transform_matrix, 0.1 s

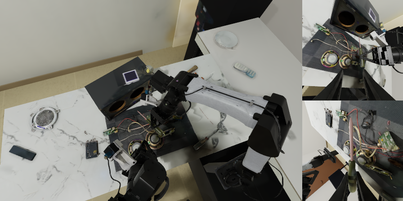R 305 -36 123, -24 59 -77, 24 -74 -63, 19. L 238 48 184, 68 -30 -67, 23 -78 58, 46. Camera 171 40 720, 37 -17 -91, -41 -91 0
right matrix: 0.941 0.237 -0.241 0.305 0.336 -0.738 0.586 -0.036 -0.039 -0.632 -0.774 0.123; gripper: 0.019
left matrix: 0.699 0.234 0.676 0.238 0.550 -0.780 -0.298 0.048 0.458 0.580 -0.674 0.184; gripper: 0.046

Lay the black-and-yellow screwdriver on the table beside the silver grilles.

right matrix: 0.942 0.224 -0.251 0.308 0.337 -0.654 0.677 -0.002 -0.012 -0.722 -0.692 0.134; gripper: 0.000
left matrix: 0.666 0.255 0.701 0.240 0.590 -0.755 -0.286 0.042 0.456 0.604 -0.653 0.174; gripper: 0.045
